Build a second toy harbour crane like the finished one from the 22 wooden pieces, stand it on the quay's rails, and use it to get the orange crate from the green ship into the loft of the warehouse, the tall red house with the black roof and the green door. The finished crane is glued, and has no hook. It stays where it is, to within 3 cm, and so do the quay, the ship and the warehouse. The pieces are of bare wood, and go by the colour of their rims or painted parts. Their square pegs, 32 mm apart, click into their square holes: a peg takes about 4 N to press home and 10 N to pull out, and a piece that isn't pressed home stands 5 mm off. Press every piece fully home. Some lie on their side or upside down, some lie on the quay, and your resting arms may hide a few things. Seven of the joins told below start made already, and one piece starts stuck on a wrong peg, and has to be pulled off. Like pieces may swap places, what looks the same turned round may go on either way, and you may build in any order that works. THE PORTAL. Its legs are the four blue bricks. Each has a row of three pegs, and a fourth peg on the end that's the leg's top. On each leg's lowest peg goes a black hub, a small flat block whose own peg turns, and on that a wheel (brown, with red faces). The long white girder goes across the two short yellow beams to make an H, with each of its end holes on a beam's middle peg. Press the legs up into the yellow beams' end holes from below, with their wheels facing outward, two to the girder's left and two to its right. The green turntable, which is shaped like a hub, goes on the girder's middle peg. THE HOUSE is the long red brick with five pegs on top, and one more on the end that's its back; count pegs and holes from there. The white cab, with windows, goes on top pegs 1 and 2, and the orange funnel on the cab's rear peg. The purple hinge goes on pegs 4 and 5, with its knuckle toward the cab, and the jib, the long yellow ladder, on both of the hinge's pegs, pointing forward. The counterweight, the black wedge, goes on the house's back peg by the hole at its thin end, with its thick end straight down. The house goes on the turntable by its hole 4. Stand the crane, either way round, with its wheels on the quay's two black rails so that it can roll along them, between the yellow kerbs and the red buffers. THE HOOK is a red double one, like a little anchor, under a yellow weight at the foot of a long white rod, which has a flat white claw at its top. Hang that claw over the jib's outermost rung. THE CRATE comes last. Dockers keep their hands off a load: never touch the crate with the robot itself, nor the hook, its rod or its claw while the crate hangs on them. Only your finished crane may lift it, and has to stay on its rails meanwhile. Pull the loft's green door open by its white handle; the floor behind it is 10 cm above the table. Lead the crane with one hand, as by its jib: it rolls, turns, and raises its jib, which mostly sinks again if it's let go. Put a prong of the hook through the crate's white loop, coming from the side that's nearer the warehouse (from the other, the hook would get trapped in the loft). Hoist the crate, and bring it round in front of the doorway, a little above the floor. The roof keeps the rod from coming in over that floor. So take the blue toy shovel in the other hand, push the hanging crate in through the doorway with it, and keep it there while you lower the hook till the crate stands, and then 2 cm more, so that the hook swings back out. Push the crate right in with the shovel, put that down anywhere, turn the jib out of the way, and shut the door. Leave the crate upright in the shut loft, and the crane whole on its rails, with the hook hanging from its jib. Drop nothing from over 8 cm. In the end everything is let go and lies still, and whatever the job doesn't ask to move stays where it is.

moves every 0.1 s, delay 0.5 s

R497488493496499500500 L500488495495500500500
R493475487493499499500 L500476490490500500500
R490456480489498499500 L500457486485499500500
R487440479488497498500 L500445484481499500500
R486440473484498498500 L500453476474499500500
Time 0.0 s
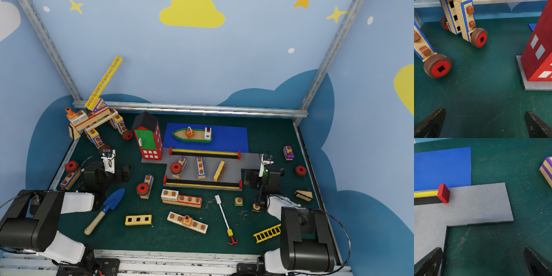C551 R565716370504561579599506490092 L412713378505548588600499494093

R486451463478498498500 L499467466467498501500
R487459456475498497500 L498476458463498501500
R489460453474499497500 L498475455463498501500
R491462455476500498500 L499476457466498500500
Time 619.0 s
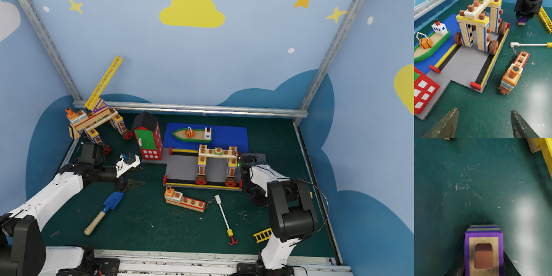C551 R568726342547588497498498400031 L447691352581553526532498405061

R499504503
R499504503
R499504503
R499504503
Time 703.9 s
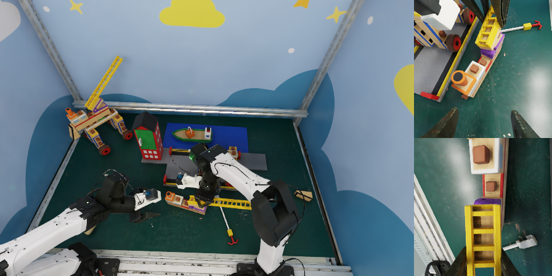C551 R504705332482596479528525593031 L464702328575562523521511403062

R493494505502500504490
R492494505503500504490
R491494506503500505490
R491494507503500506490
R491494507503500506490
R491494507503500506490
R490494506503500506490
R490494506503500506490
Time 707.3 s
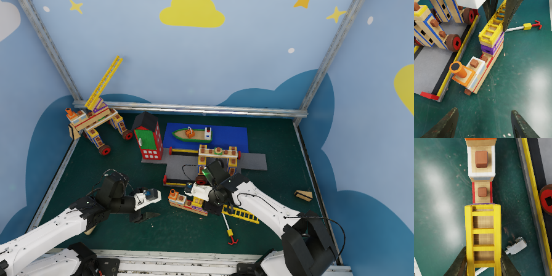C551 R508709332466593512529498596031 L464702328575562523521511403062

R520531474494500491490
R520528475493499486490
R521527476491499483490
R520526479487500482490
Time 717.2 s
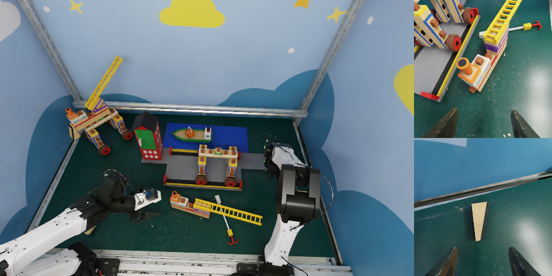C551 R600712350569569481474499403057 L464702328575562523521511403062

R507504506500499496500
R507504506500499496500
R507504506500499496500
R507504506500499496500
R505503505500499496500
R504501504501499497500
R502499503
R501499502
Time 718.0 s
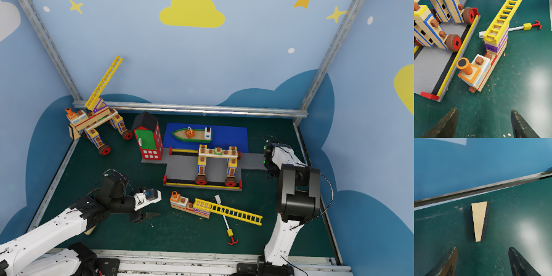C551 R600713350569569480474498403057 L464702328575562523521511403062

hold
hold
hold
R504509499
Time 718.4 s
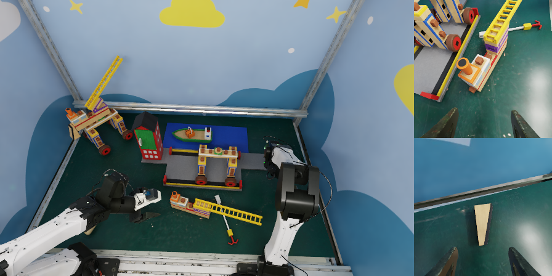C551 R602714351571567481475499403057 L464702328575562523521511403062

R507519497500498500500
R510525496
R511525498500497500500
R510521502502497500500
R509516504502498500500
R509511504
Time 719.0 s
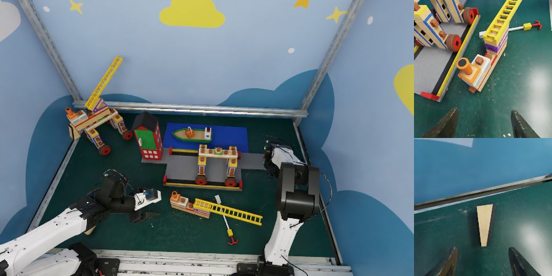C551 R603715352572567481476499403057 L464702328575562523521511403062

R508509504
R507508502
R506508501
R507508500
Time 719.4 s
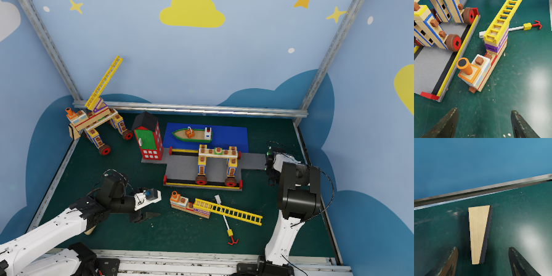C551 R606723349572567482477498403057 L464702328575562523521511403062

R507508500
R505506500
R502504501
R500503501
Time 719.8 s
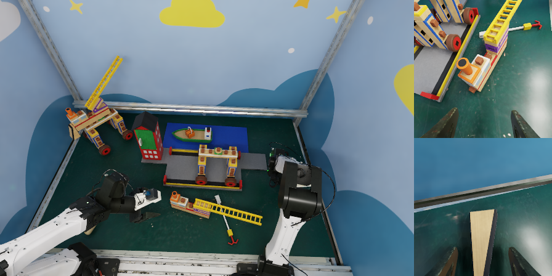C551 R608725349572567482478498403057 L464702328575562523521511403062

R500502500
R500502500
R500503500
R500502500
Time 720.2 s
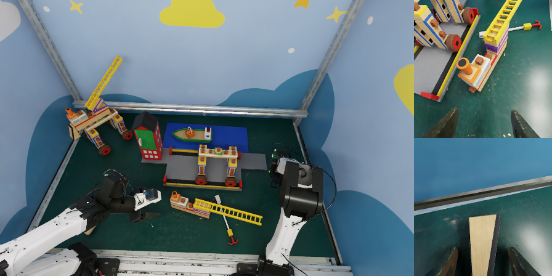C551 R610727349572567482478498403058 L464702328575562523521511403062

R500502500
R500502499
R500502499
R500502499
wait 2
R500502500500500500460
R500501500500500500460
R500501500500500500462
R500501500500500500477
R500501500500500500478
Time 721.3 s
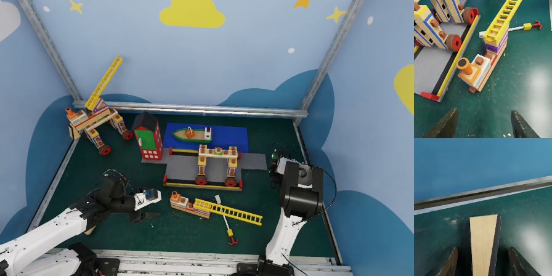C551 R610727349572567483478499402058 L464702328575562523521511403062

R500501500500500500478
hold
hold
hold
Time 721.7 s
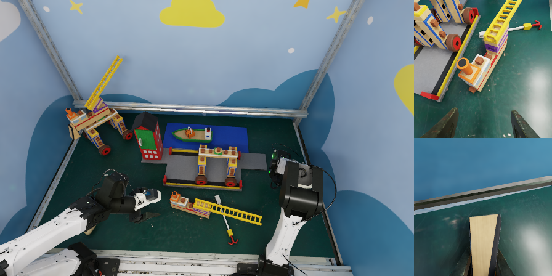C551 R610727349572567483478499402023 L464702328575562523521511403062

hold
R493489500
R488478500
R482469501500494498490
R479459503502489496490
R479455505504483492490
R482458502502479490490
R484465501500477488490
R485468505500476488490
R484467508501476487490
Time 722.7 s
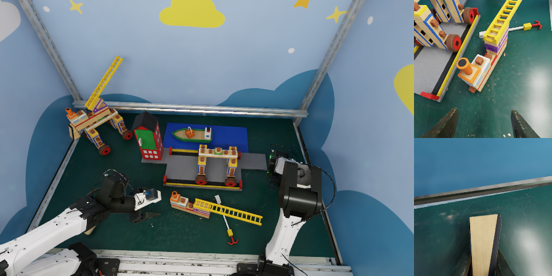C551 R607725348573567483481496402023 L464702328575562523521511403062

R483465510502476486490
R481464511502476485490
R481465510502476485490
R479465509502477485490
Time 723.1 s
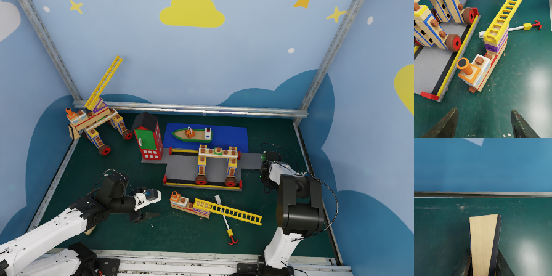C551 R601717347579562496498496400023 L464702328575562523521511403062

R478465508502477485490
R476464508502477486490
R475464507502477486490
R474465506502477487490
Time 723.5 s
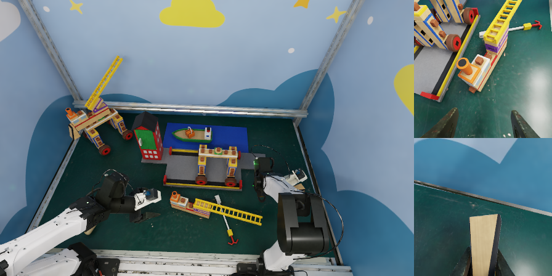C551 R595710346584551517526489404023 L464702328575562523521511403062

R472466505501477487490
R471467504501477488490
R470468503501476488490
R470470501501476489490
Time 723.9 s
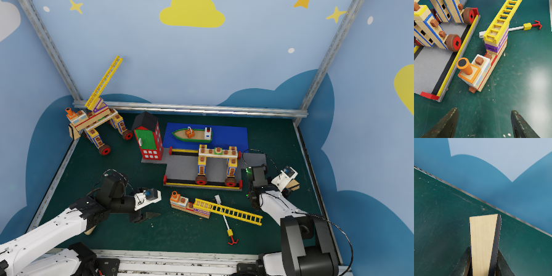C551 R589704346584542534545481413023 L464702328575562523521511403062

R470471501501476490490
R468472501501475491490
R467475501500475492490
R465478500500473493490 L504492497495499499500
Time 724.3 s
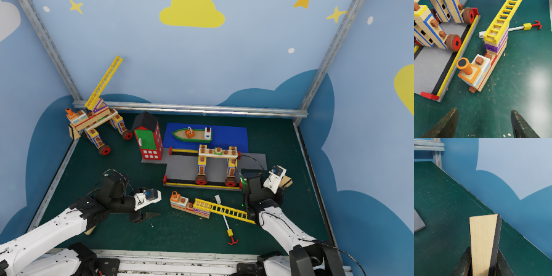C551 R581697345577533555564469430023 L464702328575562523521511403062

R465480500499472493490 L507484494490498498500
R464482498499472493490 L512474492485497497492
R464483497498471493490 L514468490482497495492
R463486496498471492490 L515469486479496496495
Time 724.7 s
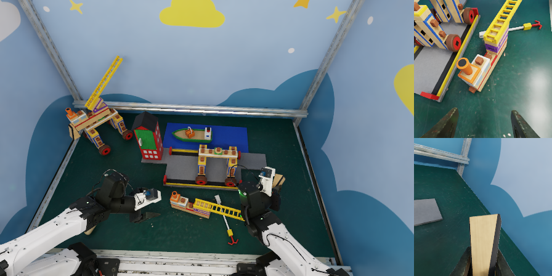C551 R573691343566526570573457447023 L464702328575562523521511403062

R463487495498471491490 L513473483476496496500
R462488495498470491490 L514473481475496497500
R462487494499470491490 L513473482475496497500
R462488493499470491490 L514471481475496497500
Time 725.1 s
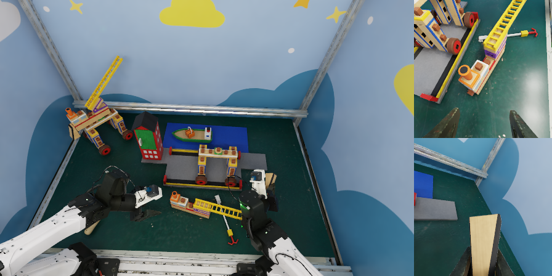C551 R565686342550523584579449467023 L466696327576562521523504403057

R460487492500469491490 L514470482475495497500
R460486491501470491490 L514469481475495498500
R459484491501470491490 L514468481475495498500
R459482490502469491490 L514469482476496498500
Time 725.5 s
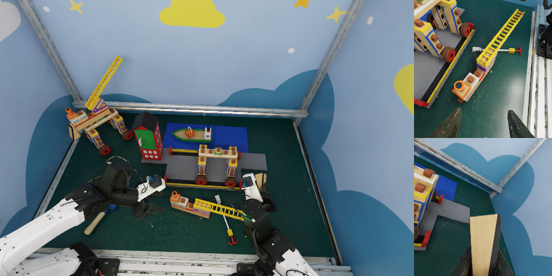C551 R557682340530521593579440488023 L470686325578561513527486405054

R460478489503470492490 L513470483477496498500
R459473488505469493490 L508482486482497499500
R458469487506469494490 L504491489487498500500
R458466486507469495490 L500499492491499501500
